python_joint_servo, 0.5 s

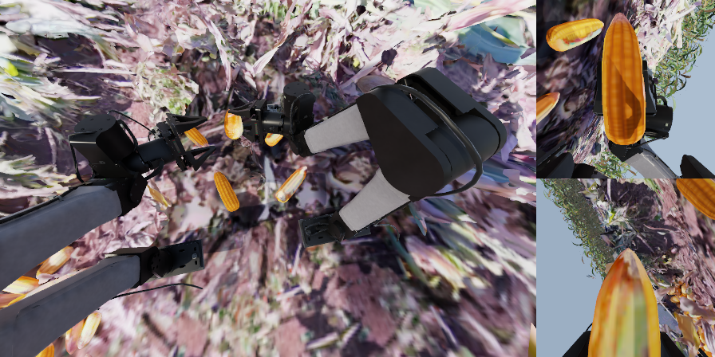R joints 18 105 35 50 -49 101, 346 -4 277, 37 90 -22, -50 0 -87, 45. L joints -8 79 22 36 58 -98, 283 71 320, 37 -90 -21, 49 0 87, 78. Camera 48 -14 715, 24 -11 -96, -18 -98 7
right.servo_j([0.307, 1.839, 0.619, 0.879, -0.852, 1.767])
right.gripper.move(0.045)
left.servo_j([-0.138, 1.375, 0.382, 0.627, 1.008, -1.715])
left.gripper.move(0.078)

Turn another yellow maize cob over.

right.servo_j([0.310, 1.827, 0.615, 0.886, -0.840, 1.764])
right.gripper.move(0.034)
left.gripper.move(0.079)
